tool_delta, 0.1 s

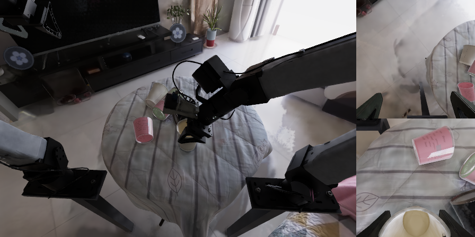R 1 391 300, -64 77 4, 5 0 100, 66. L -367 157 453, 2 88 48, 100 1 -6, 92. Camera 468, -2 74 67, 100 3 0

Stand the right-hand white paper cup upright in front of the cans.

R490497504501497502499 L500500500
